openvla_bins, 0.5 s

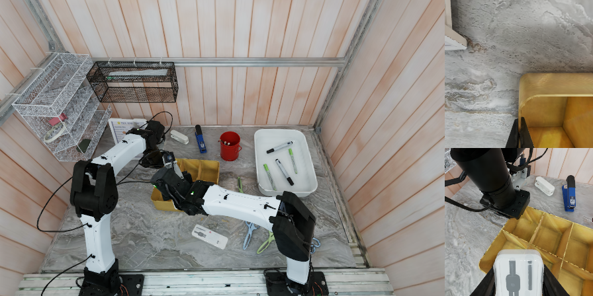R -174 106 788, -37 -20 91, 91 -26 31, 46. L -265 81 976, 3 48 88, 100 5 -6, 3. Camera 878, 0 -64 -77

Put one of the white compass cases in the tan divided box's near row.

119 113 135 146 133 168 87 128 128 128 128 128 128 0
